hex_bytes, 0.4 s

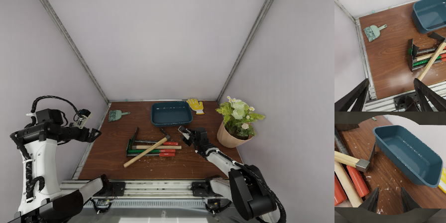R 107 704 374, -51 55 66, 64 -28 72, 47. L -423 519 293, 13 83 54, 96 3 -27, 94. Camera 798, -1 77 64, 100 1 0

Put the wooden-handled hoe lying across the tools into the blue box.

93166B8A5AC27645C87F28027FB7FD8047FA7FD000
